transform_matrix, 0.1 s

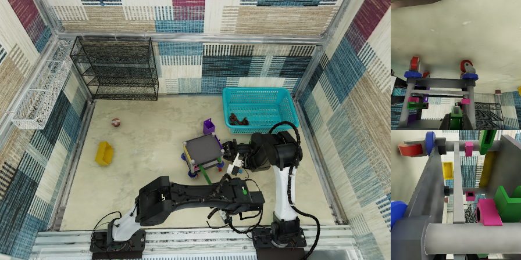R 347 -82 76, -2 100 0, 2 0 100, 18. L 163 -50 125, 61 26 -75, -39 92 -1, 11. Camera -168 33 982, 57 -3 -82, -2 -100 1
right matrix: -0.999 0.025 -0.020 0.347 -0.020 0.002 1.000 -0.082 0.025 1.000 -0.002 0.076; gripper: 0.018
left matrix: -0.685 -0.392 0.615 0.163 -0.297 0.920 0.256 -0.050 -0.666 -0.008 -0.746 0.125; gripper: 0.011

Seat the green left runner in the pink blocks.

right matrix: -0.999 0.016 -0.038 0.343 -0.038 0.003 0.999 -0.076 0.016 1.000 -0.002 0.077
left matrix: -0.684 -0.392 0.615 0.163 -0.297 0.920 0.256 -0.050 -0.666 -0.007 -0.746 0.125; gripper: 0.000
